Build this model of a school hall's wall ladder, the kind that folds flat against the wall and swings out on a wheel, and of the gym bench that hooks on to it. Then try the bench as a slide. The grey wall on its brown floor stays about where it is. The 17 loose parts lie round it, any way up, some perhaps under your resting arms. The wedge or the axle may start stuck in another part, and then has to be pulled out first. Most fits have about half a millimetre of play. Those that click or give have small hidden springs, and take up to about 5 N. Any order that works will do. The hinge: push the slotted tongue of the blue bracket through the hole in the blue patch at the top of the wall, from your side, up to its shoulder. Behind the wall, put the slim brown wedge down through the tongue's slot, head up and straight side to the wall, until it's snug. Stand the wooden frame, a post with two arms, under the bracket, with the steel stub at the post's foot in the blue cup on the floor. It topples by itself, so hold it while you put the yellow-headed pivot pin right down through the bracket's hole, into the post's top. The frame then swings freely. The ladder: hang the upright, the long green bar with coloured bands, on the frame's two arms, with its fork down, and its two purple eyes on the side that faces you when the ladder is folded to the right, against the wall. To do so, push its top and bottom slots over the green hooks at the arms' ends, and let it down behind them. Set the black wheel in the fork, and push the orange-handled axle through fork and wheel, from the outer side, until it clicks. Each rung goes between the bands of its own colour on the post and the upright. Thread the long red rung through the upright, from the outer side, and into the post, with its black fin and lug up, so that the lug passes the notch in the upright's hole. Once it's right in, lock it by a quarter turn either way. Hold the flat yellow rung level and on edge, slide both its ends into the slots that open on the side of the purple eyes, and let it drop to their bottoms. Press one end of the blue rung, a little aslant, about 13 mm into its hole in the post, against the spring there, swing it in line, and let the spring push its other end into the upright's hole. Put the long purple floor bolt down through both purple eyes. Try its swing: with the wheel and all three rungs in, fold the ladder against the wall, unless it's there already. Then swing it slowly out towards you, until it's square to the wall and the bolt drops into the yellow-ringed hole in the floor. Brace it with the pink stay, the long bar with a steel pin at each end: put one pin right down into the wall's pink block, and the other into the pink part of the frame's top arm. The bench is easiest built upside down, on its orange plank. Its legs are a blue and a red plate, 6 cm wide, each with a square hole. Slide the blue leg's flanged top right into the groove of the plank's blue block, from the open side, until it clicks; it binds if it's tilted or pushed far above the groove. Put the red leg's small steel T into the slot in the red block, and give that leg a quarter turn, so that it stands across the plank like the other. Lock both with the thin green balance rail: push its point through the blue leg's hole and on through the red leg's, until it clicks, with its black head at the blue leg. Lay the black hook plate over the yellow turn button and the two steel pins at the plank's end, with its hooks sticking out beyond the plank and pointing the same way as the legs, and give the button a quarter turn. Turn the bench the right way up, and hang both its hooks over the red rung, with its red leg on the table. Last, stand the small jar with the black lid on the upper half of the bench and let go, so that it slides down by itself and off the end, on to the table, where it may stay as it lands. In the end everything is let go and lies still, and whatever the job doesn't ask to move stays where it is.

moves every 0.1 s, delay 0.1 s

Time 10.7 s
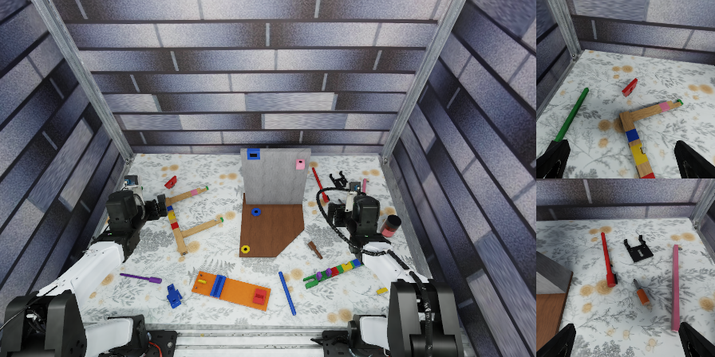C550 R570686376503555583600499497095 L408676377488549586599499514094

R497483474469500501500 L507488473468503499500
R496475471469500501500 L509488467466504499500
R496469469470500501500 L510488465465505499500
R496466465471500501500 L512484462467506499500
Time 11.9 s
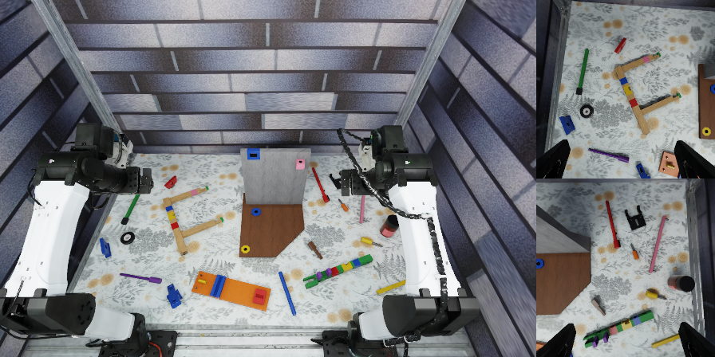C550 R569645360502587549600499499095 L414645361497587550600502504094

R495493486494498501500 L506496484493503500500
R496498490496499501500 L504499489495502500500
R496498494497499501500 L504499492496502500500
R496497496 L503499494497502500500
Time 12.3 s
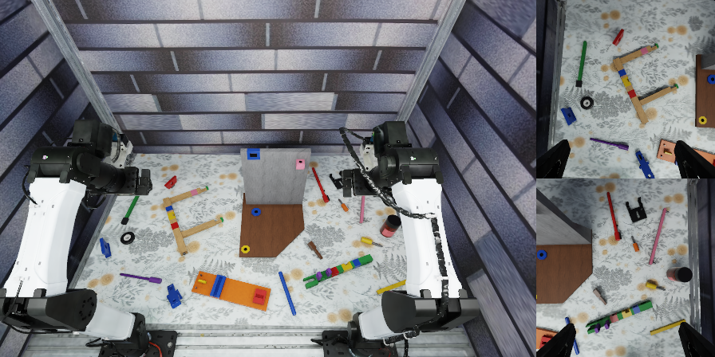C550 R569644357502589546600498500095 L415643358497589546600502503094

R496496498 L503498495
R496497498 L503498496
R497498498 L503498496
R497498498 L503499496
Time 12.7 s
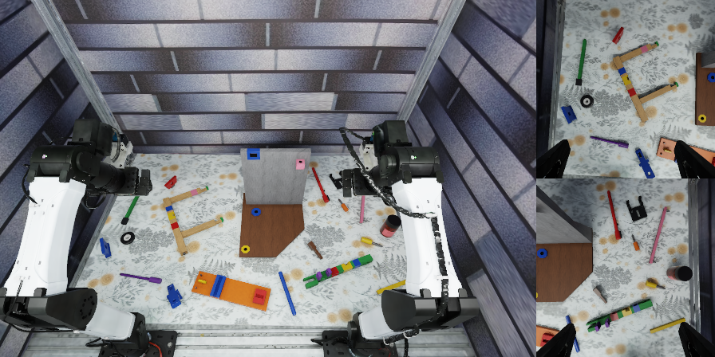C550 R568643357501589546600498500095 L415643357497589546600502503094

R497498498 L503499496
R497498499 L503499496
R497498499 L503499496
R497498499 L503499497
R497498499 L503499497
R497498499 L502499497
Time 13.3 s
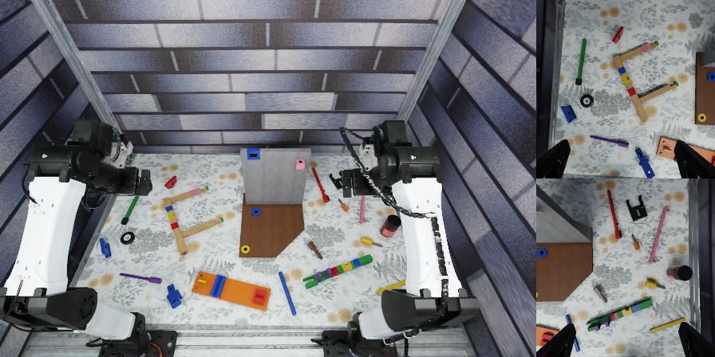C550 R568643357501589546600498500095 L415643357497589546600502503094

R497498499 L502500497
R497498499 L502499498
R497499499 L502499498
R498500499 L502499498
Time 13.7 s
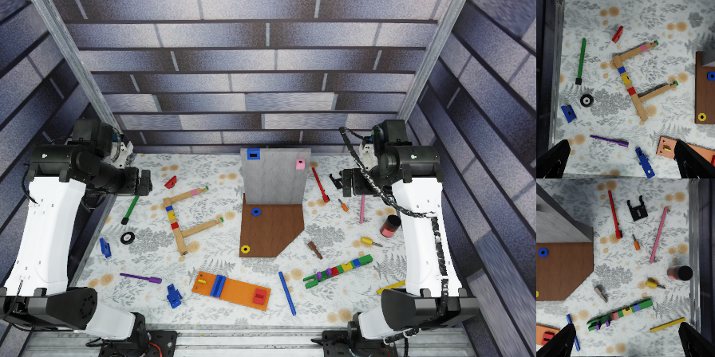C550 R568643357501589545600499500095 L415643357497589545600502502094

L502500498
L502500498
L502500498
L502499498
L502500498
L502499498
L501499498
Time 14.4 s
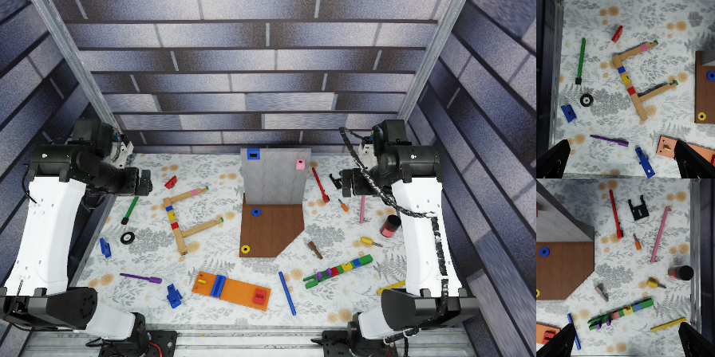C550 R568643357500589545600499500095 L416643357497589545600502502094

L501499498
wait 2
L498499501504500500500
L495499503507499500500
L489501502512497500500
L485499499517496500500
L478500494523493501500
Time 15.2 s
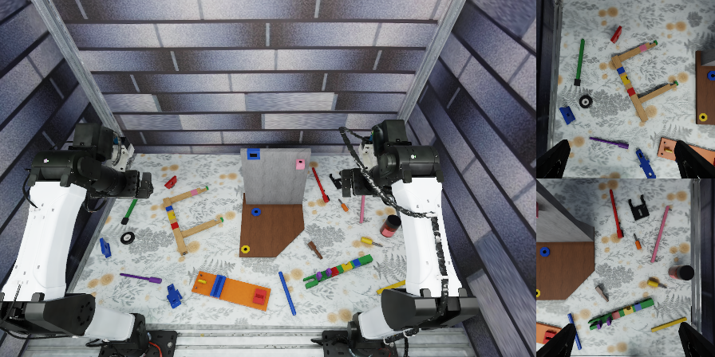C550 R568643357500589545600499500095 L414646356497587549600502503094

L475500491528491501500
L474503489529491503500
L475503490530491503500
L478502494528492504500
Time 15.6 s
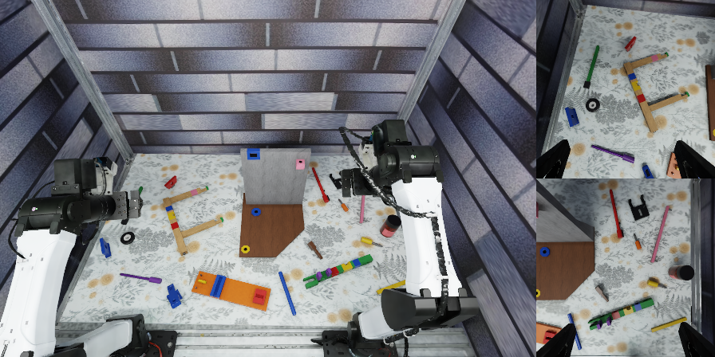C550 R568643357500589545600499500095 L407651347490575566599501513094

L480503495526492504500
L483500498522493505500
L484500498519494504500
L488497501515495504500
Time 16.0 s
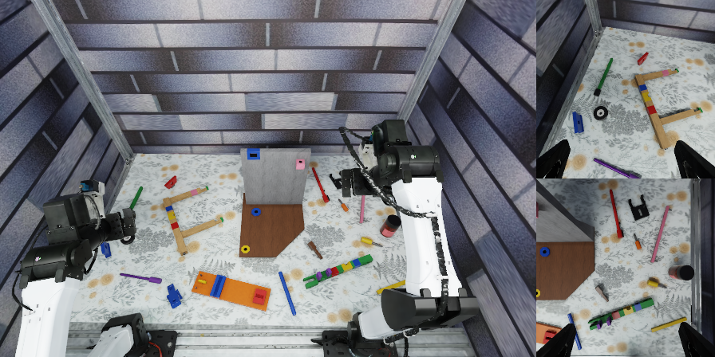C550 R568643357500589545600499500095 L403656342483561578598501520094

L490496502511496503500
L494496504508498502500
L494497503506498502500
L494497502505498502500
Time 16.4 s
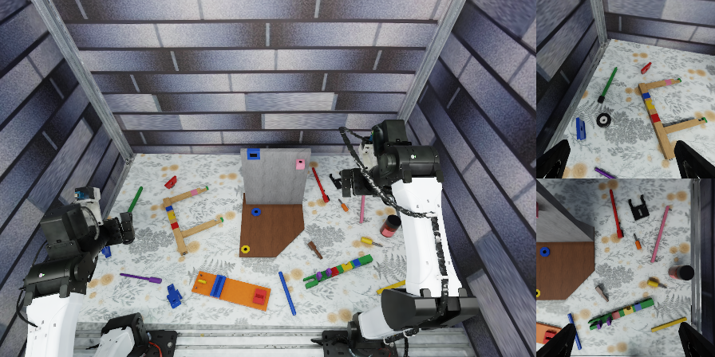C550 R568643357500589545600499500095 L401656342481555581597501522094

L495497501504498501500
L495497502504498501500
L495498502504498501500
L495498502504498501500
L495498502504498501500
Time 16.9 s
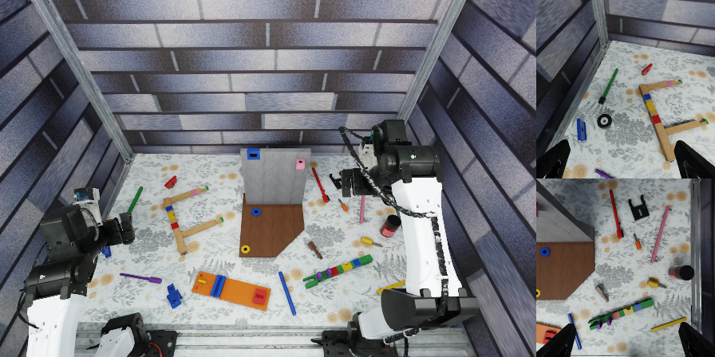C550 R568643357500589545600499500095 L401656342480554582597501523094

L496497502503498501500
L496497502503498501500
L496497502503498501500
L496497502503498501500
L496497502503499501500
L496497502503499501500
L496497502503499501500
L496497502503498501500
L496497502503498501500
L496497502503498501500
L497497502503499501500
L497497502504499500500
L497498502503499500500
L497498501503499501500
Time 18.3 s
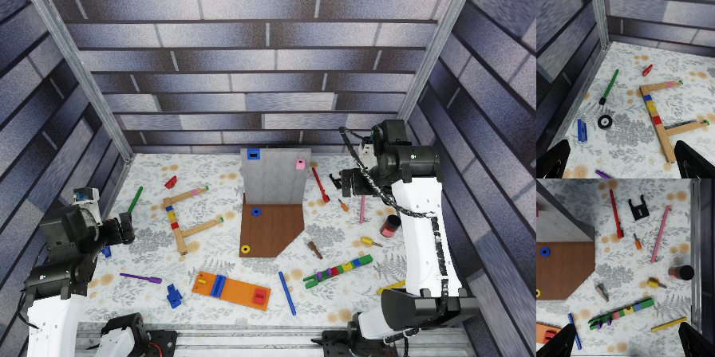C550 R568643357500589545600499500095 L401655342480554582597502523094

L497498501
L498499501
L497499501
L497499501
L497499501
L498499501
L497499501
L499506494497497501460
L500513487492495501460
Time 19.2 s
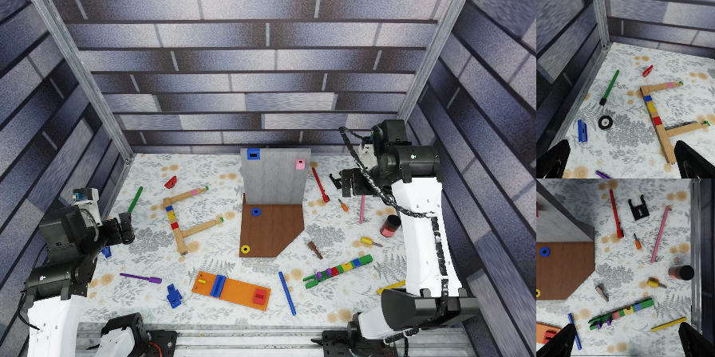C550 R568643357500589545600499500095 L401655342479553582597502523077

L507521478485495502460
L512525471480496503472
L519527466476499505481
L520529462473501508494
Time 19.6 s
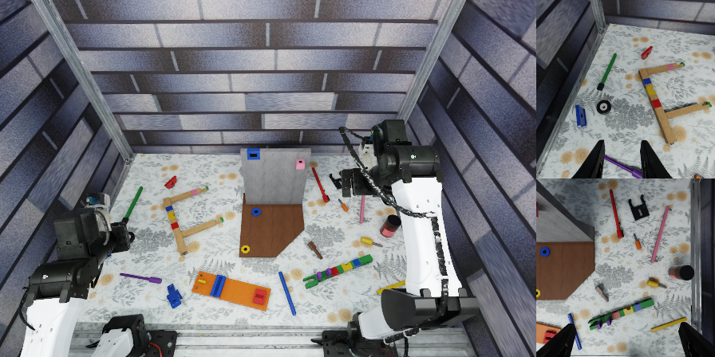C550 R568643357500589545600499500095 L407662336481566573598508518029

L524533461470505512500
L525536461469508515500
L525534463472510520500
L524531465475511523500
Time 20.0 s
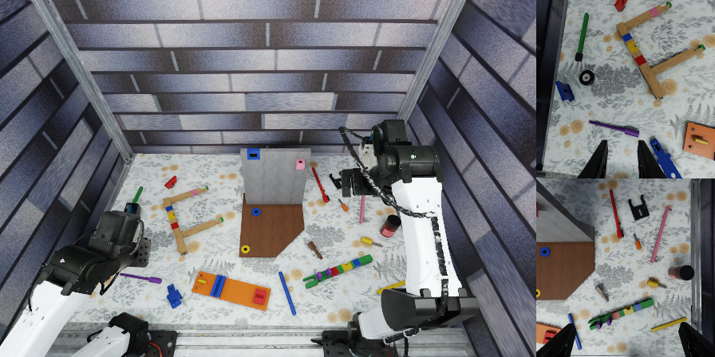C550 R568643357500589545600499500095 L422673327484584552597522493028

L524528466481512527500
L523525467485513529500
L522524467492513531500
L520524466498513533500
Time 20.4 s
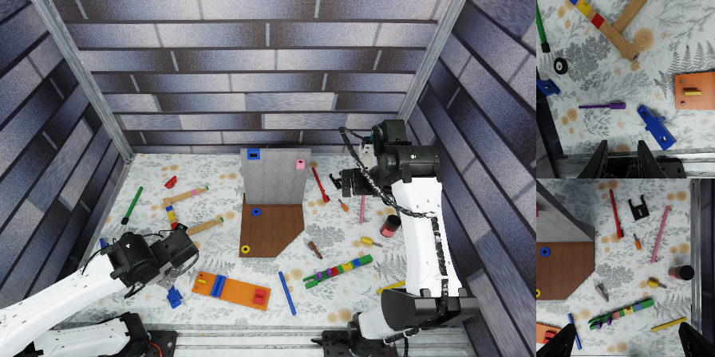C550 R568643357500589545600499500095 L437684317472588538582542462028

L515524465505514532500
L510525466510514532500
L502522470515513529500
L498519475519512526500
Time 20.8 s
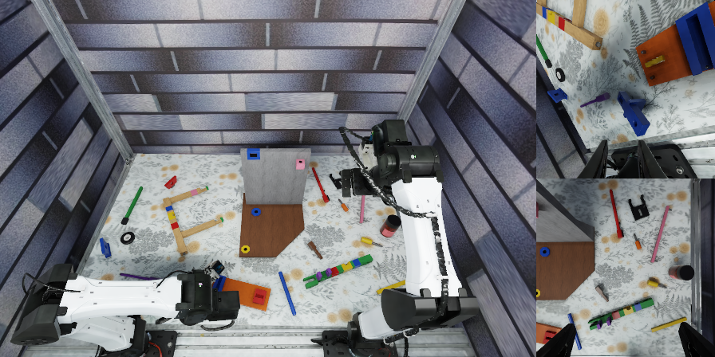C550 R568643357500589545600499500095 L448695303457576548554565446028

L492516482521511521500
L489514488521511517500
L486511496519509512500
L487509502517508510500
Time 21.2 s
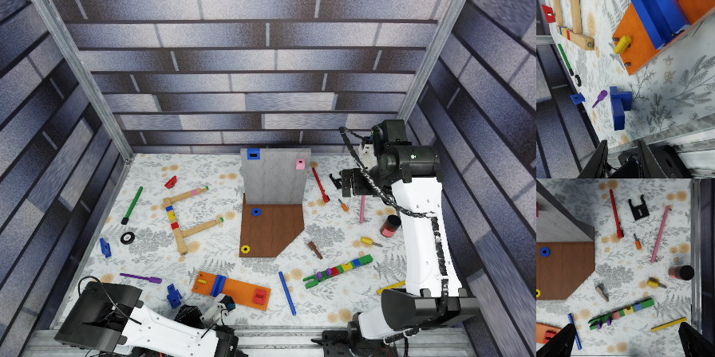C550 R568643357500589545600499500095 L448704295453559566532581450028

L487503507513505507500
L488497510511503506500
L489493510508501505500
L489491510507501506500
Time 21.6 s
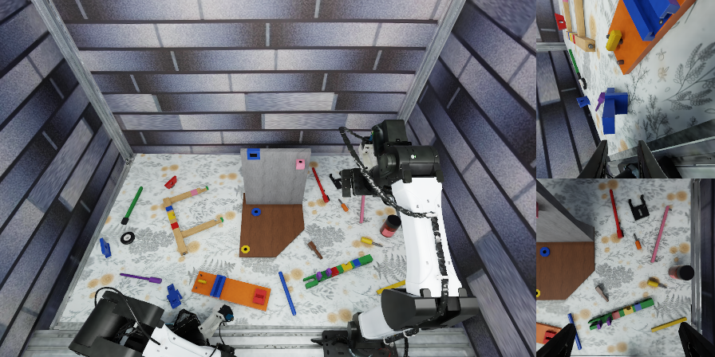C550 R568643357500589545600499500095 L446708295454554571529584455028

L489490509507501506500
L489489509507501507500
L489489509507501507500
L490489509506501507500
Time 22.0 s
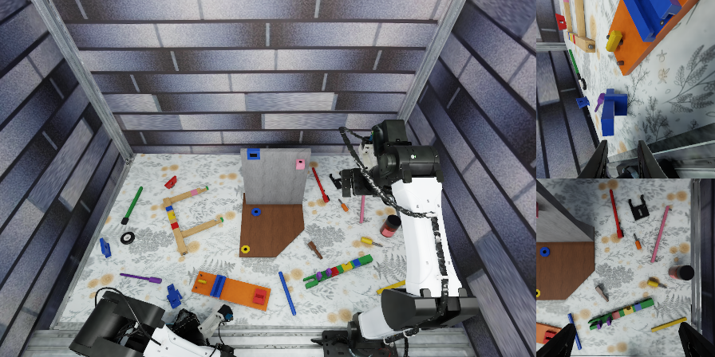C550 R568643357500589545600499500095 L446708296454553571529585455028

L490489508506501507500
L490488508506502507500
L490488508506502507500
L489488508506501507500
L489488508506501507500
L489488508506501507500
L489488508506501507500
L490488508506501507500
L491489507505501507500
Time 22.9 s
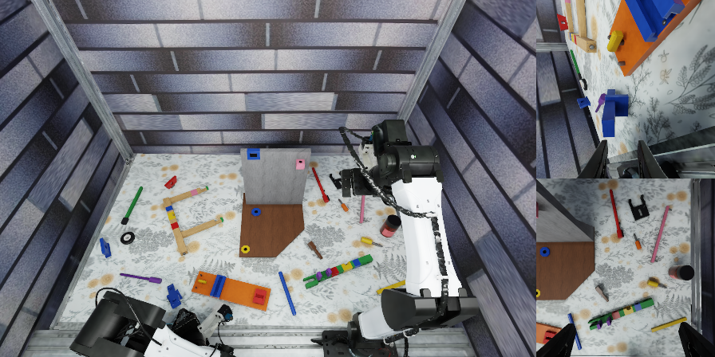C550 R568643357500589545600499500095 L446708296454552572528585456028

L492490505504501506500
L493490504504501506500
L493490504503500506500
L493490504503500506500
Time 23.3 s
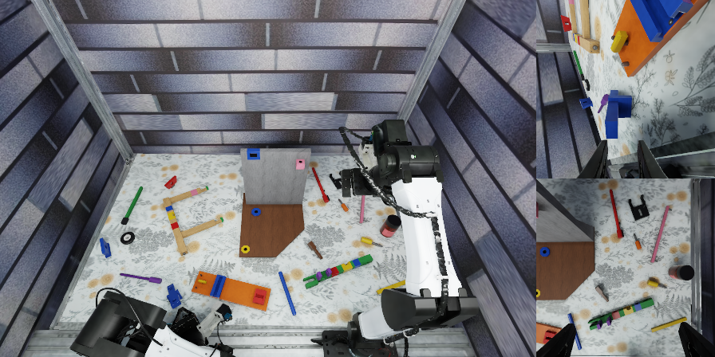C550 R568643357500589545600499500095 L445708297454551573528586457028

L493491504503500506500
L493491504503501506500
L493491504503501505500
L493491504503501505500
L494491503503500505500
L494491503502500505500
L494491503502500505500
L494491503502500505500
L494491503502500505500
L494491503502500505500
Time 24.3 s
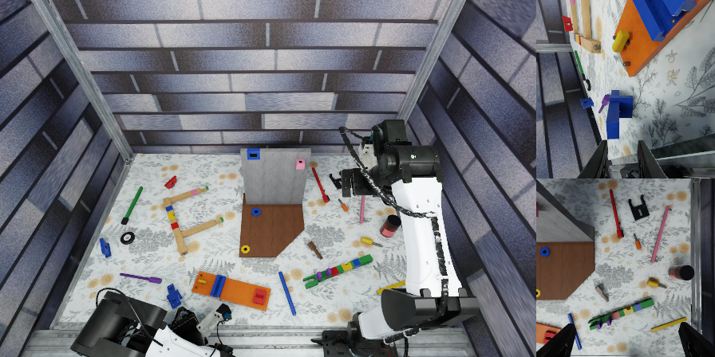C550 R568643357500589545600499500095 L445707297454550573527587458028

L494489503503501506500
L492486504504501508500
L493487504504501507500
L493488504503500506500
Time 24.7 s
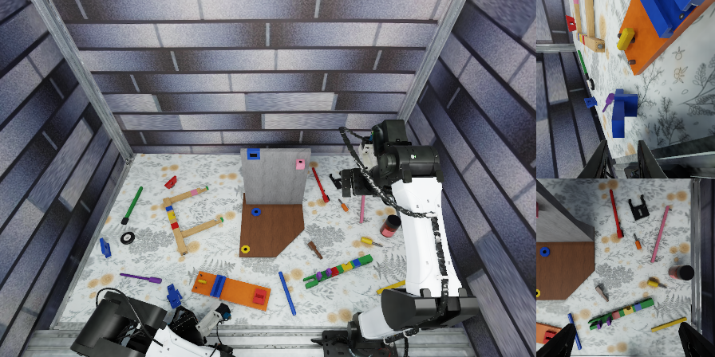C550 R568643357500589545600499500095 L444706297453548574524588459028

L494490503503500505500
L495491503503500505500
L496492503502500505500
L496493503502500504500
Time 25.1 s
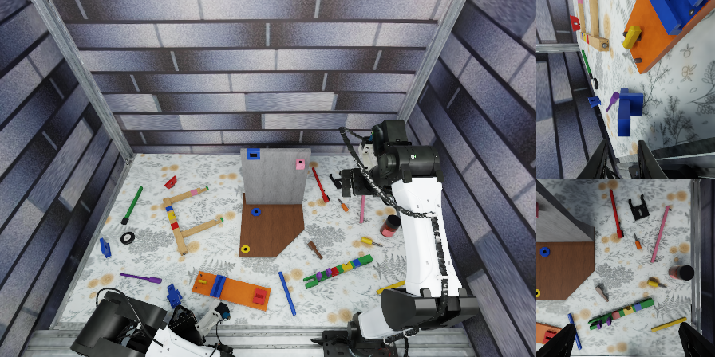C550 R568643357500589545600499500095 L444705298452546574523589460028

L496493502502500504500
L497494502502501504500
L496494502502500504500
L496494502502500504500
L496494502502500504500
L496494502502500504500
L496494502502500504500
L496494502502500504500
L496494502502500504500
L496494502502500504500
L497494501501500503500
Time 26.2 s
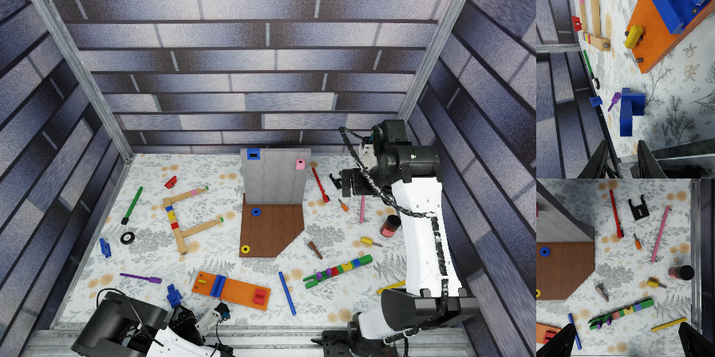C550 R568643357500589545600499500095 L443704298451545575521589460028

L498496501
L499497501
hold
hold
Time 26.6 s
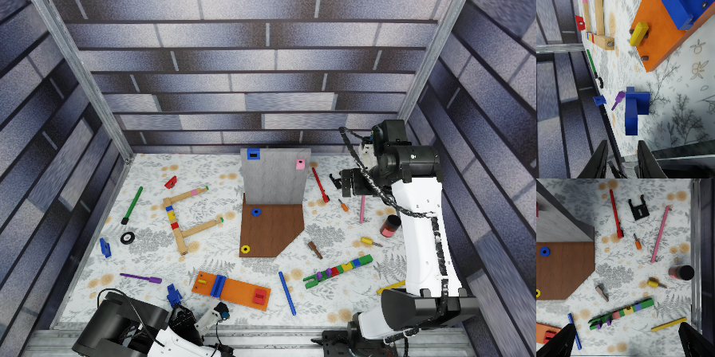C550 R568643357500589545600499500095 L443703298451544575520590461028

hold
hold
hold
hold
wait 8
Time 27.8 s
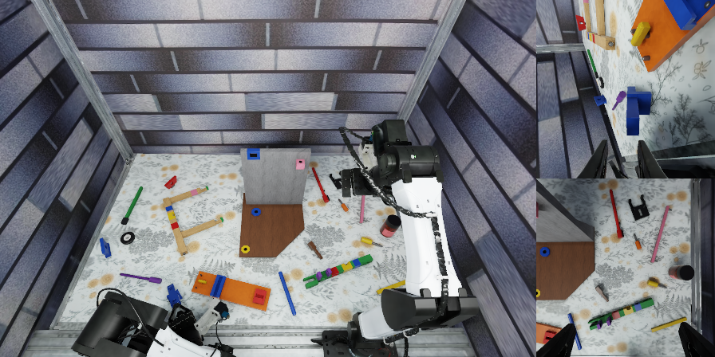C550 R568643357500589545600499500095 L443703298451544575520590461028

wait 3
L501504501500501499500
L502508503499501497500
L502510504499501496500
L501512505499500496500
L500513505499500495500
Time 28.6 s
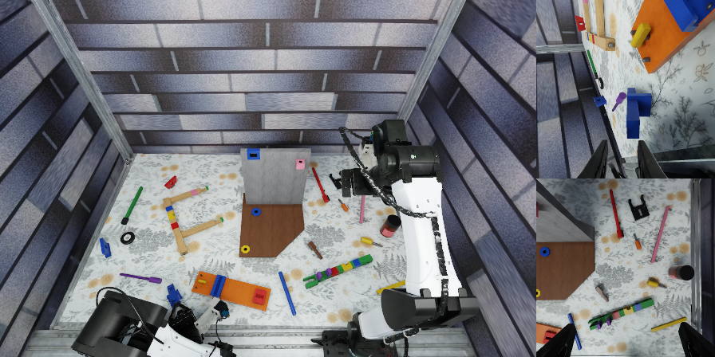C550 R568643357500589545600499500095 L442704299451544575520590461028

L500513505499500495500
L500512504499501496500
L501510503499501496500
L502509502499501497500
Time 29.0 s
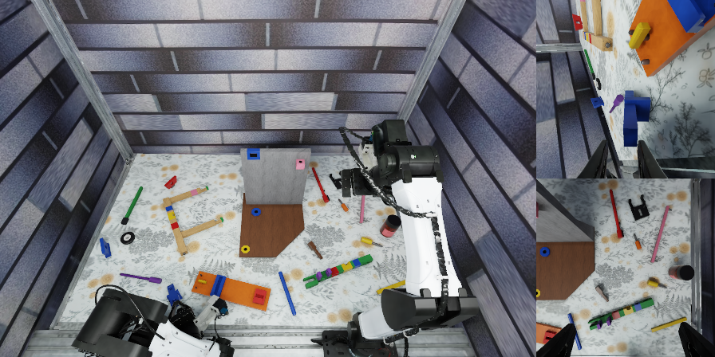C550 R568643357500589545600499500095 L441706301451545575521589460028

L501508501499500497500
L502507501499500497500
L501507500499500497500
L501506500
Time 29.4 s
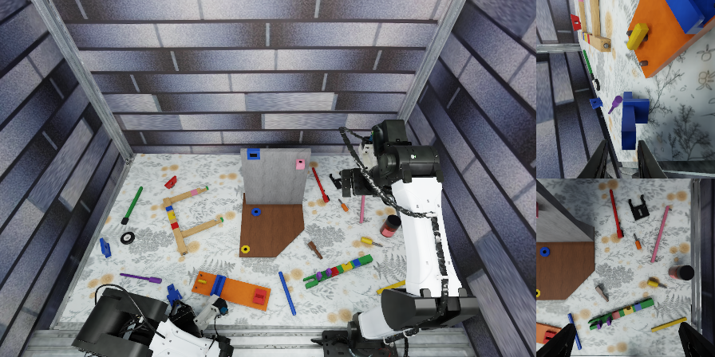C550 R568643357500589545600499500095 L441706301451545574522589460028

L502506500
L502506500
L502506500
L502506500
L502506500
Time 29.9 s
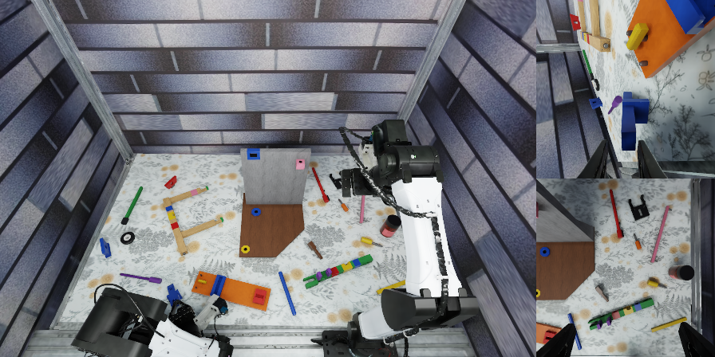C550 R568643357500589545600499500095 L442706301451546574522589460028

L501505500
L501504500
L500502500
hold
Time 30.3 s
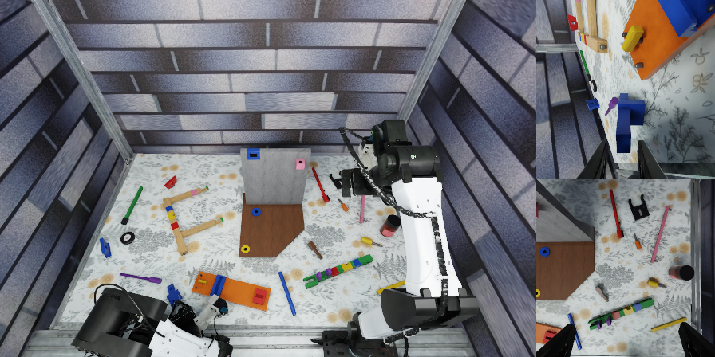C550 R568643357500589545600499500095 L442707301452547574524588459028

hold
hold
L499504504501501499500
L499507507
L499507508500502499500
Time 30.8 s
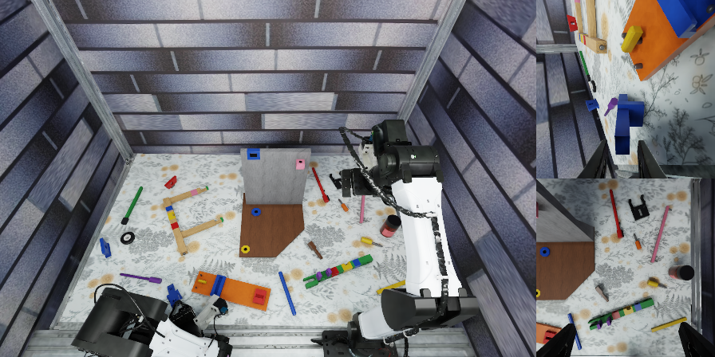C550 R568643357500589545600499500095 L441708302453547575524588460028

L500506508
L499505507
L498505506500500499500
L498504505
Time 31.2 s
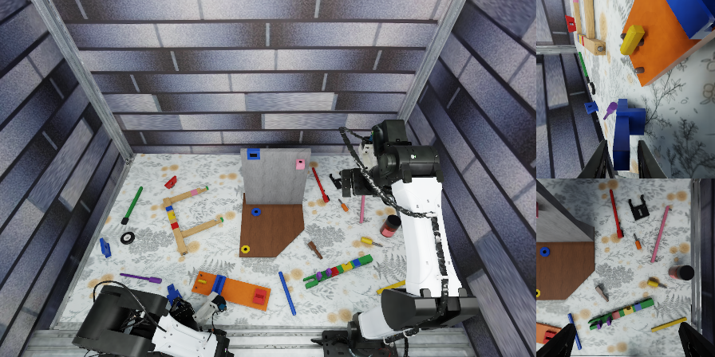C550 R568643357500589545600499500095 L440710304453547575524588459028

L499503504
L499502503
L499502502
L499501502
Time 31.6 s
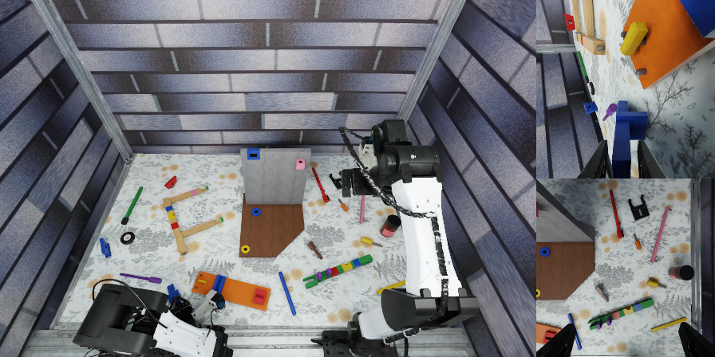C550 R568643357500589545600499500095 L439710305453547574524588460028

hold
L500501501
hold
hold
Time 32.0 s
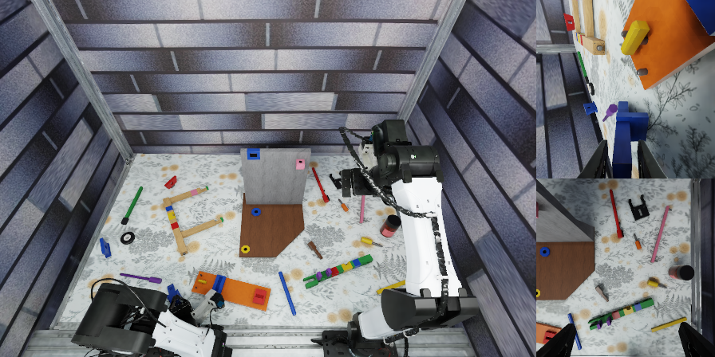C550 R568643357500589545600499500095 L439711306453547575524588460028

hold
hold
L501500500500500501472
L500500500500500501472
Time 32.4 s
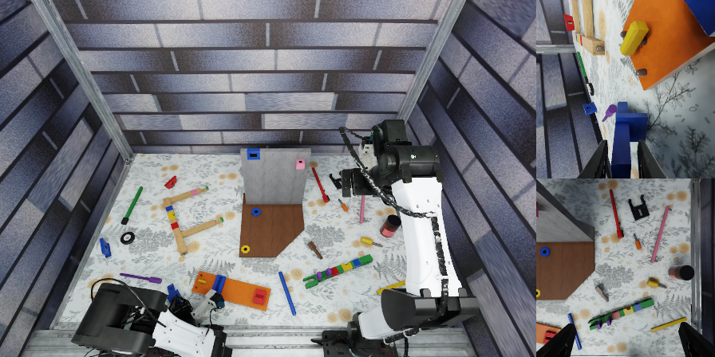C550 R568643357500589545600499500095 L439710306453547575524588460014

L501501500500499500487
L500501500500499500486
L500501500500499500486
hold
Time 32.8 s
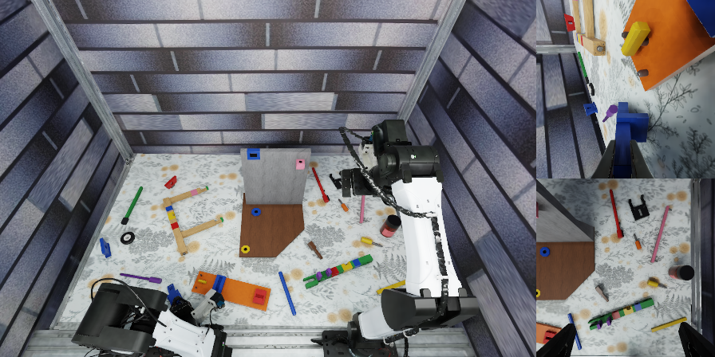C550 R568643357500589545600499500095 L439710306453547575524588460014

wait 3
L498490500500500503490
L496480500500500505490
L500469503500503505490
L504461505500506505490
L515460516500511504490
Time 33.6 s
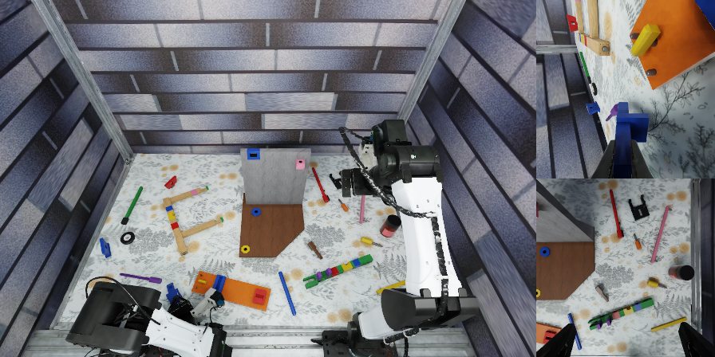C550 R568643357500589545600499500095 L440706306454548575525588459014

L524462527500515504490
L534464539501517502490
L541465545503518500490
L547465549506518497490
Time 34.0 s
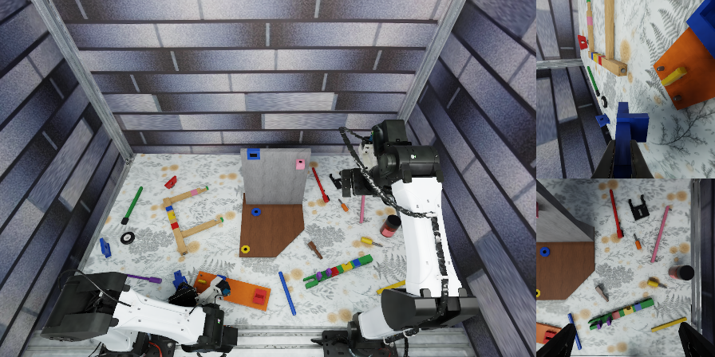C550 R568643357500589545600499500095 L447696316462550578523586455014

L552464551508517494490
L555460552510516493490
L558456553512514492490
L560451553514514492490
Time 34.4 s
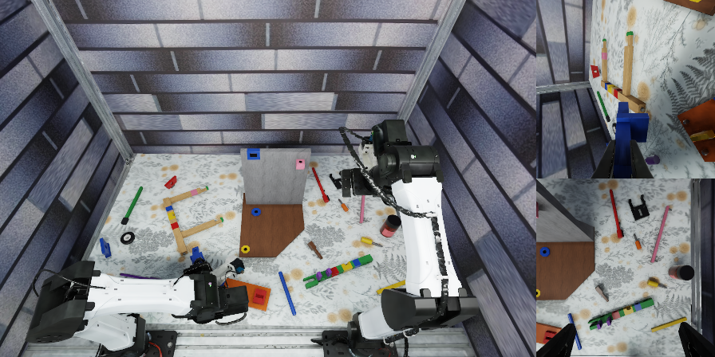C550 R568643357500589545600499500095 L459688331474549583523587456014

L561447553516514493490
L560442552517514494490
L560438552519514495490
L558436551521513497490
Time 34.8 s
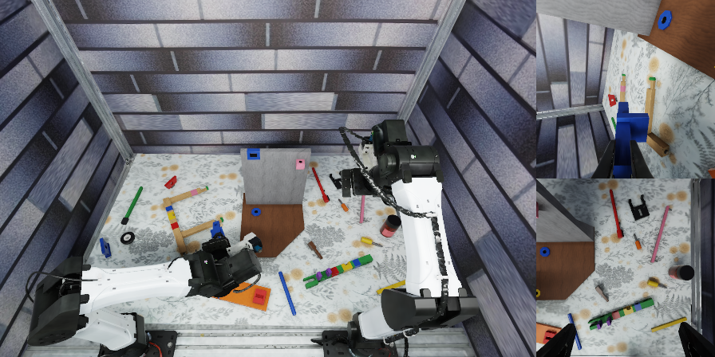C550 R568643357500589545600499500095 L473676346486540590521591463014

L556437550522513499490
L551439545522512501490
L547438541522511501490
L541442535522510501490
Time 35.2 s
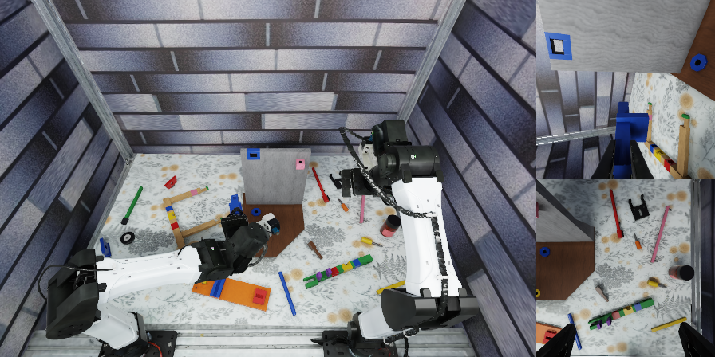C550 R568643357500589545600499500095 L485666360493526596509596475014

L536445531521509501490
L530451526519508500490
L526454522518507499490
L522458518516506497490
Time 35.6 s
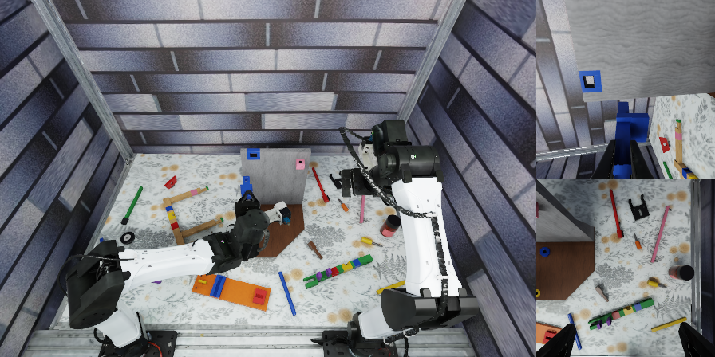C550 R568643357500589545600499500095 L492659368497513599497599487014

L519462516515506496490
L515467513512505494490
L512471510510504493490
L510472507509504492490
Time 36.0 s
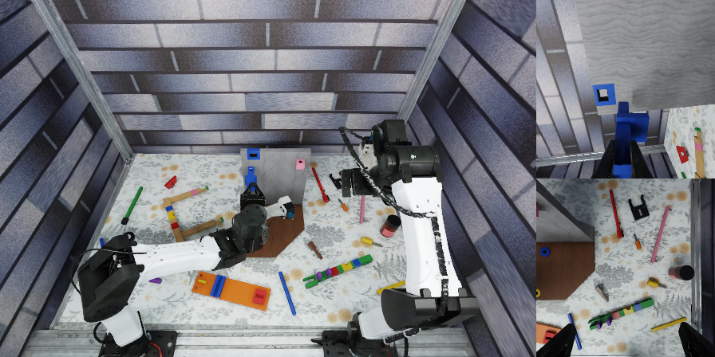C550 R568643357500589545600499500095 L494656372497507600492599493014

L510474505508504491490
L510476504507504491490
L510477504507504491490
L510478503506504490490
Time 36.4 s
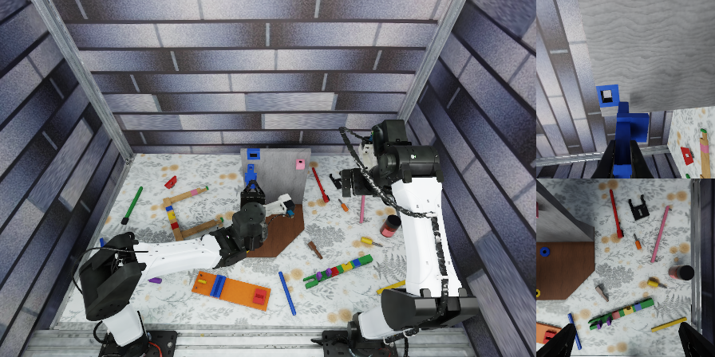C550 R568643357500589545600499500095 L494656373498505600491599494014

L510478503506504490490
L510478503506503490490
L509478502506503490490
L509479502506503490490
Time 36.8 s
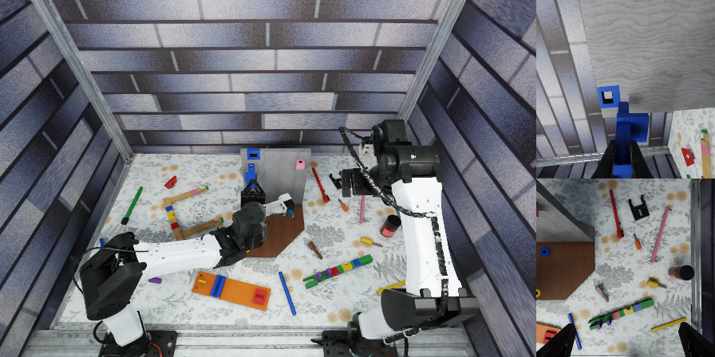C550 R568643357500589545600499500095 L495655374498505600491599495014

L509479502506503491490
L509479502506503491490
L509479502506503491490
L509479502506503491490
L509479502506504491490
L507481501506503491490
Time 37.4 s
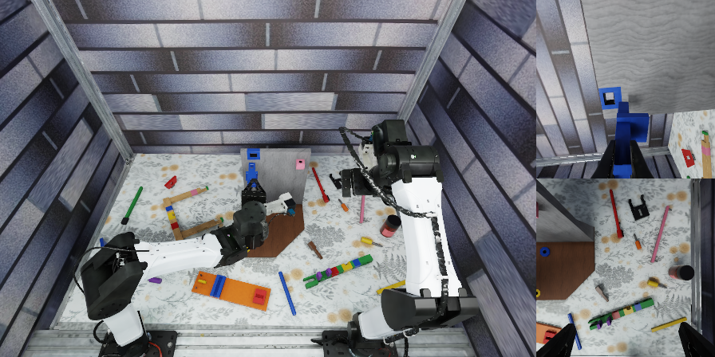C550 R568643357500589545600499500095 L496654374499504600493600496014

L505485500505503493490
L504489500504502494490
L503490500503502495490
L503491500503501495490
